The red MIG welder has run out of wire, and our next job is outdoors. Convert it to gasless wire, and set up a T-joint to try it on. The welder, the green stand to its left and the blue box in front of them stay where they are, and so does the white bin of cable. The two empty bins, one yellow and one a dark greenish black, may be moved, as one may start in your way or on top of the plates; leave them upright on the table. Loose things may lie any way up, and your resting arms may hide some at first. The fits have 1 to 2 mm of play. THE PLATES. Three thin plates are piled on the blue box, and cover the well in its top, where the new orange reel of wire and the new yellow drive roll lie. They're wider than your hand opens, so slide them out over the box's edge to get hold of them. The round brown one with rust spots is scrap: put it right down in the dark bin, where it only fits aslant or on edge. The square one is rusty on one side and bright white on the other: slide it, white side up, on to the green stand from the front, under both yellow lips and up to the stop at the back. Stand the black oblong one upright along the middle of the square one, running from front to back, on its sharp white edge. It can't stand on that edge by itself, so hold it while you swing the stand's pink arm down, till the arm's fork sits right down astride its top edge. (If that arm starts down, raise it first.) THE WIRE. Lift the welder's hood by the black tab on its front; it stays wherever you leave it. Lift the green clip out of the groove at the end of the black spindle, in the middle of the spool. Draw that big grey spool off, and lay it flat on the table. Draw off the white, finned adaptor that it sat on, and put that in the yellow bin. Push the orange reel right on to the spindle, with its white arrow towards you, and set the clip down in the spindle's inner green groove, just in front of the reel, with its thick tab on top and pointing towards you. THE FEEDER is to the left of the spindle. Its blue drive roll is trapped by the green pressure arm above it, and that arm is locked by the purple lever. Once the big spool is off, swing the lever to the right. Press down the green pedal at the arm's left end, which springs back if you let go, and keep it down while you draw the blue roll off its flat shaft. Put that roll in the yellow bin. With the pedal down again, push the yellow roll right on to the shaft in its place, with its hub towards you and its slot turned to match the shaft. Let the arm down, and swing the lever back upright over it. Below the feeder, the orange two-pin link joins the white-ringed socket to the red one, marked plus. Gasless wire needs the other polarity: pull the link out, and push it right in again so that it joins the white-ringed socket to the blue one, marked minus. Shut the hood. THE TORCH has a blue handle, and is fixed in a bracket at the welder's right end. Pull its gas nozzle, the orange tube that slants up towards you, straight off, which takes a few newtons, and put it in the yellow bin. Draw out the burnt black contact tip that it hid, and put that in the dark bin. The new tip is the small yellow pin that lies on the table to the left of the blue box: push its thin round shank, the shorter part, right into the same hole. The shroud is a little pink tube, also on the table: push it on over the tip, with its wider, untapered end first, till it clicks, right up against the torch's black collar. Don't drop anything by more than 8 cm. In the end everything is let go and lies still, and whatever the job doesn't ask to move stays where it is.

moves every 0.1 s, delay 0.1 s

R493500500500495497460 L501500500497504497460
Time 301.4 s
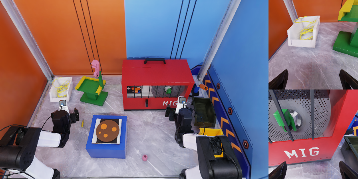C550 R559691376508531595600501491094 L397700373470536588595515526094

R486500501500490494460 L502501501495507495460
R478499501501484490460 L505500501492511491460
R472499501502480488480 L507495503492514489480
R467498499504477486489 L512493504491516487489
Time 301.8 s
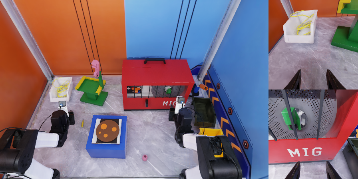C550 R557691377503531595600496498042 L397703372477544587597512520041

R463497498505475485500 L517494504490517485500
R462494497507475484500 L520496500488517484500
R463491497509475484500 L522497497487517483500
R464491495510475484500 L523495493486517482500
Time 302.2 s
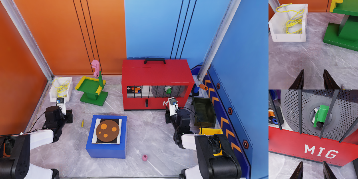C550 R549692376488531594597485517036 L399702373492553585600502508036

R464491494511474485500 L524493491486517481500
R464491492512474485500 L526490488486516481500
R464491490513474485500 L527489485486516480500
R464490488514475485500 L529487482486515480500
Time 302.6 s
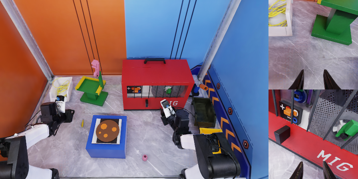C550 R538691374468528591586469540036 L405701370516565575598484493036

R465490487514475486500 L529485479486515479500
R466490486515475486500 L531482477485514479500
R467491484516475487500 L531480475485514479500
R467492482516476487500 L532478472485514478500
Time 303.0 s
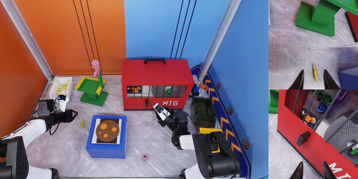C550 R529690371451524584570453554036 L412699366536570561592465485036

R468492481517476487500 L532477470484514478500
R469491480518476488500 L533476466483514478500
R471492479518476488500 L535474465483514478500
R472493477518476489500 L535475462482513477500
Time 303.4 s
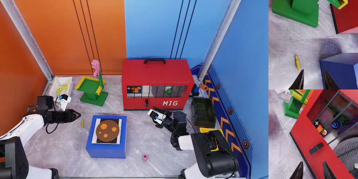C550 R521689366436519575551438560036 L420694359555570546583446482036

R472493475519476490500 L536475460481513477500
R473493474520477490500 L535473459480513477500
R474494473520477491500 L536471458480513477500
R476494472521477491500 L536469457479512477500
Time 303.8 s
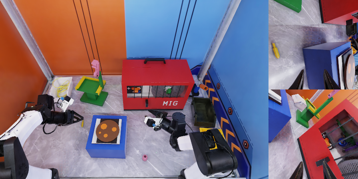C550 R514687360423515562532425558036 L428688350570565529570430485036

R478494472521477492500 L535469456479511478500
R479495470521477493500 L534470459480510479500
R480496469521478493500 L533472463481508481500
R481497468521478494500 L533479471485506484500
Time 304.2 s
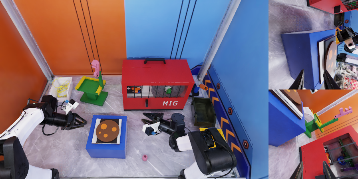C550 R508686353413511548515413547036 L437683339582557511557419492036

R482497467522478495500 L533485478488504487500
R484497467522478496500 L530491486491501490500
R485498466522478496500 L527495490494500492500
R487498466522479497500 L518494494495499493500
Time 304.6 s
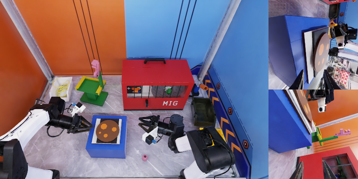C550 R503685346406508534504406533036 L445681334586551502552414496036

R488499466522479497500 L511492497497499493500
R488500468520481498500 L506491497497499494500
R488501471518483499500 L505492495497499494500
R484502479513487500500 L504492493497500494500
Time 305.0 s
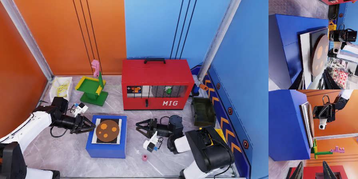C550 R499683336401504515497401510036 L448682334586550503551414498036

R483503486508492500500 L504492493497501494500
R483502492504495500500 L504493494497501495500
R485499498503498500500 L503495495497501497500
R490499503 L501497496
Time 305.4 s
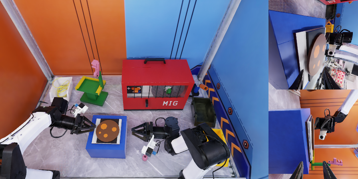C550 R494684331400503504497400502036 L449680333588547502547412499036

R492499506 L501499497
R492500506
R490500505
R489500505
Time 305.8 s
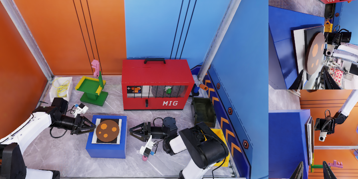C550 R492684330400503504497400501036 L449680333589546501546411500036

R490499506
R493499507
R496499506
R498500506
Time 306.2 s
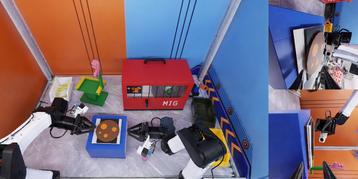C550 R489684331400503504497400500036 L449680333589546501546411500036

R498500505
R498500504
R498499504
R498499503
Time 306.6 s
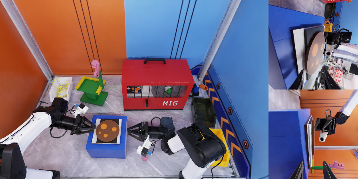C550 R489684331400504504496400501036 L449680332589546501546411500036

R499500502
hold
hold
hold
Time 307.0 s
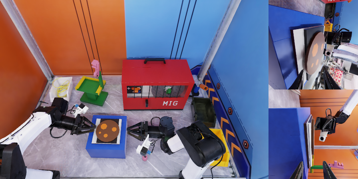C550 R489684332400504505496400500036 L449680332589546501546411500036

hold
L502502501
L504504501501500500500
L504504500
L502504501
L500505500
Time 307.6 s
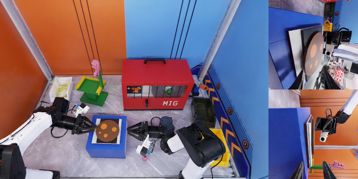C550 R489684332400504505496400500036 L450680333589546501546411498036

L500506499
L500506499
L500506499
L499505499
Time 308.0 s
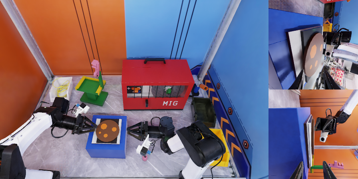C550 R489684332400504505496400500036 L451680333589545501546411498036

L499503500
L499502500
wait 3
L502501500
L505501500
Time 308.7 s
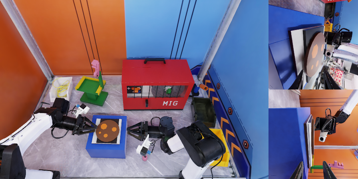C550 R489684332400504505496400500036 L451681333589546501546411500036

L505501500
L504500500
L501499501
hold
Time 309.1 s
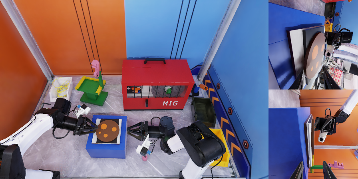C550 R489684332400504505496400500036 L452681332589545501545411501036

L504499500
L506499500
L506499500
L503500501
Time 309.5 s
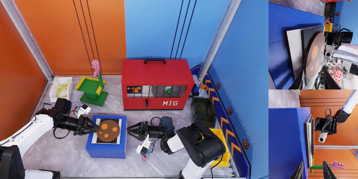C550 R489684332400504505496400500036 L453681332589545501545411500036

hold
hold
L503500501
L506500500
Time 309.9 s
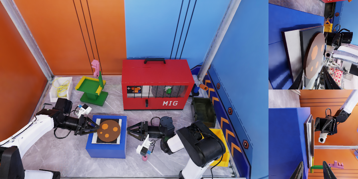C550 R489684332400504505496400500036 L453681332589545501545411500036

L506500500
L503499500
L501499502
hold
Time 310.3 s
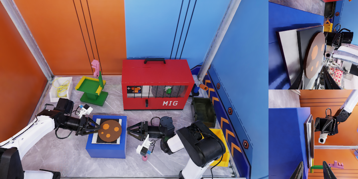C550 R489684332400504505497400500036 L455681332589546501546411500036

hold
hold
hold
hold
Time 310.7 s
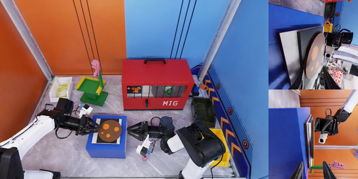C550 R489684332400504505497400500036 L455681332589546501546411501036

L503499500
L506499500
L505499500
L503500500
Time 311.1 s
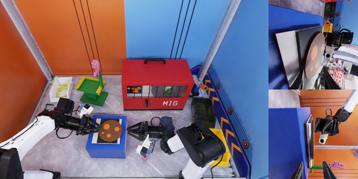C550 R489684332400504505497400500036 L456681332589546501546411500036

hold
hold
hold
hold
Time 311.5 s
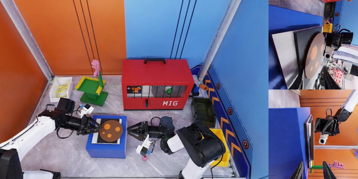C550 R489684332400504505497400500036 L456681332589546501546411500036

R499500500 L501504500
L501507500
L505508500
L509509500
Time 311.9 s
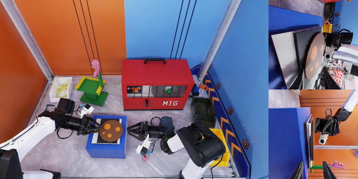C550 R489684332400503505497400500036 L457681333589545502545411499035

L513509499
L513509499
L508509500498498502500
L507509501497497503500
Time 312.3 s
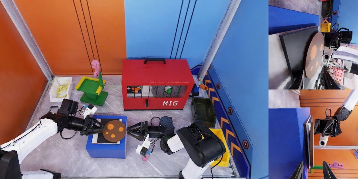C550 R489684332400503505497400500036 L460681332590543501543410497035

L507509502497497503500
L508509501497498503500
L505509502498498503500
L504509502498498503500
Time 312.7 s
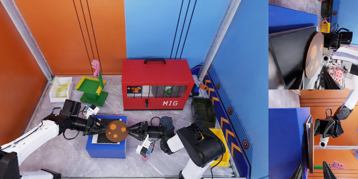C550 R489684332400503505497400500036 L464681332590543501543410497035

L505509502498498503500
L507509502498498503500
L505509501498498503500
L502509502498498503500
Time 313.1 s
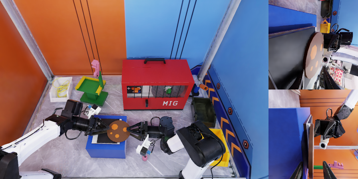C550 R489684332400503505497400500036 L466681332590543501543410497035

L499509502498498503500
L498509502498498503500
L498509502498498503500
L498509502498498503500
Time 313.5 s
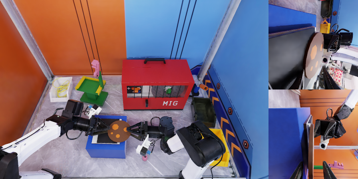C550 R489684332400503505497400500036 L466681332590543501543410498035

L498508502499499503500
L498508502499499503500
L498508502499499503500
L499508501
L499507501
L499507501
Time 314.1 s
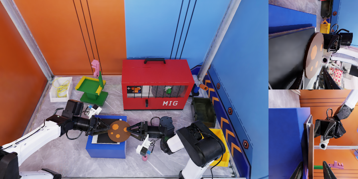C550 R489684332400503505497400500036 L467681332590543501543410498035

L498507501
L498507500
L498507500
L498507500499499502500
L498507500499499502500
L498507500499499503500
L498507500499499503500
R500500500501500500465 L498507500498499503500
R500500500501500500465 L498507500498499503500
R500500500501500500485 L498507500498499502500
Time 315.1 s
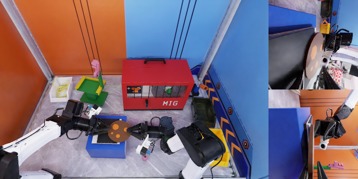C550 R489684332400503505497400500011 L467681332590543501543410498035

L498507500499499502500
R500500500500500500495 L498507500499499502500
R500501500500500500495 L498507500499499502500
L498507500499499502500
L498507500498499503500
L498507500498499502500
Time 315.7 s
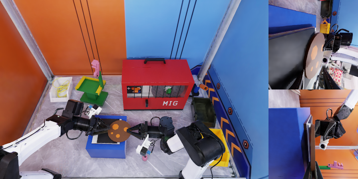C550 R489684332400503505497400500006 L467681332590543501543410498035

L498507500499499502500
L498507500499499503500
L498507500498499503500
L498507500498499502500
L498507500498499502500
L498507500498499503500
L498507500498499503500
L498507500499499502500
L498507500
L498507500499499503500
L493496501499499503500
L488486501499499503500
L488485501498499502500
R500491500 L485474500
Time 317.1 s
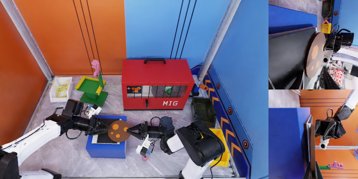C550 R489684332400503505497400500006 L466681332589545501545411498035

R500482500 L485463499
R500477500 L486457498502501497500
R500473500 L489452498504502495500
R500482500 L495459496505503493500
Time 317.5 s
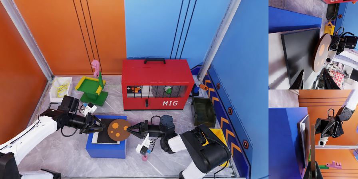C550 R489681332400503506497400500006 L461679333586551502551414505035

R500491499 L499465496505503493500
R500496499 L502469496505503492500
R500495499 L503469499506503491500
R500493499 L503468501507503491500
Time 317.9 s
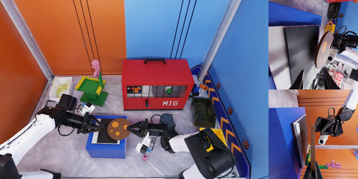C550 R489678332400504506496400501006 L458676332585553501552415506035

R500492499 L503468502508503491500
R499492499 L504470501507502491500
R499493500 L504477497504503492500
R500496500 L504486496501503493500
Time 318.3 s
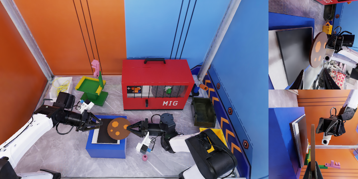C550 R489677332400504506496400501006 L458671333586550503550413500035

L503493498499502495500
L502498499498501497500
hold
L501502501
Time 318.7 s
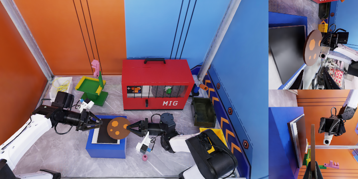C550 R489677332400504506496400500006 L459668332589546502546411499035

L500503501
L500503501
L500502501
L500502501
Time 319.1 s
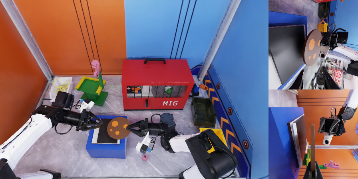C550 R489677332400504506496400500006 L459668332589545501545411499035

L500502501
hold
hold
hold
R506491505498505501495
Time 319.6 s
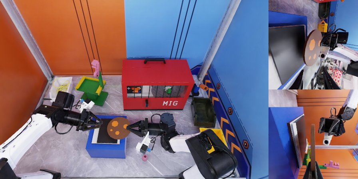C550 R489677332400504506496400500006 L459668332589545501545411500035

R512483511495510501495
R520477517492517502495
R526480524487522501495
R531488528484526501495
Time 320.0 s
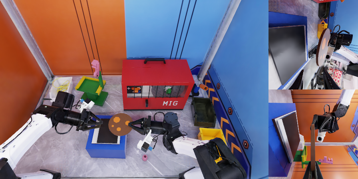C550 R492668334401500513500400499006 L459668332589545501545411500035

R533496529481527500495
R536502529481528501495
R538506529481528501495
R540510528482529501495
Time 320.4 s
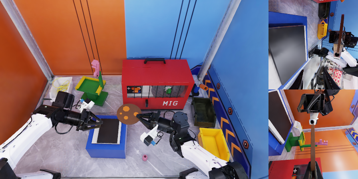C550 R500661339406499534504400506006 L459668332589545501545411500035

R541513526483529501495
R543515523484529501495
R545517522484529502495
R547519520484529502495
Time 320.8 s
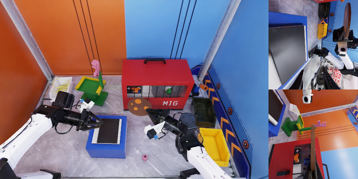C550 R513658347420501560510402515006 L459668332589545501545411500035

R548520518484529502495
R549522516485529502495
R550522514485529503495
R551522511486529503495
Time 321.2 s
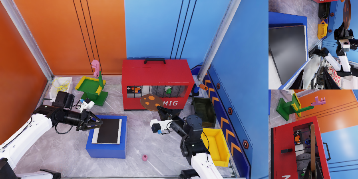C550 R527659351439506579518404521006 L459668332589545502545411500035

R551522509486529503495
R552522506487528503495
R552521504487528504495
R552520502488528504495
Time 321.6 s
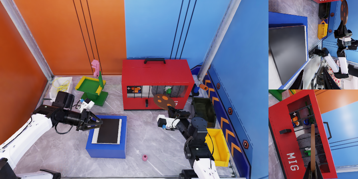C550 R541662354463513592527407524006 L459668332589545502545411500035

R550518499489528504495
R550516497489528504495
R550514495490528505495
R550511494490528505495
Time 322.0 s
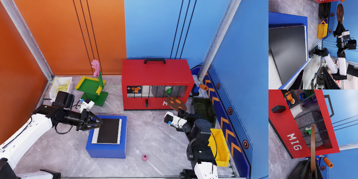C550 R555667353487522597537411525006 L459668332589545502545411500035

R549507493491528505495
R547503492492528506495
R546502491493528506495
R545504492493528508495
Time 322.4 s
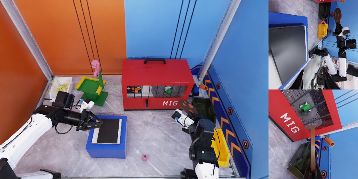C550 R569670351511531594548415522006 L459668332589545502545411500035

R544505492493528509495
R541504495493527510495
R539501498494527511495
R535500506495526513495
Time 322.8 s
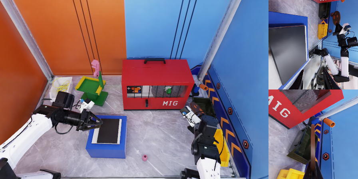C550 R580673349531541586560422516006 L459668332589545502545411500035

R532501512497525515495
R525505523498522517495
R519507530500520518495
R513510535501516517495
